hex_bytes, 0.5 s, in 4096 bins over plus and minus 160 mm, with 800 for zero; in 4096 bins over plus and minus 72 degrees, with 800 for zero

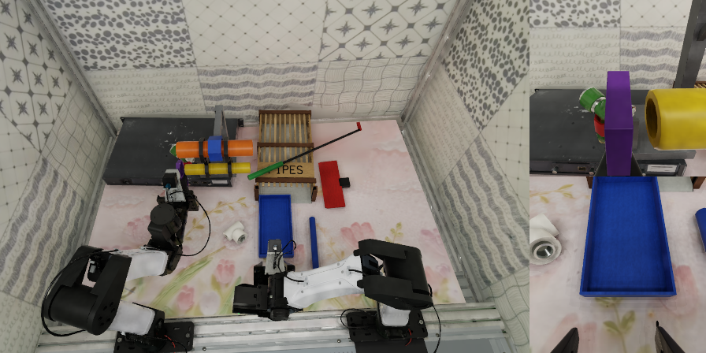R 7 872 296, -3 66 75, 100 3 2, 61. L -248 750 510, -1 2 100, 100 1 1, 10. Camera 928, -2 82 57, 100 2 0

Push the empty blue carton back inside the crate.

7FB80C8008018007FC5267FC7FD802800800800FFF
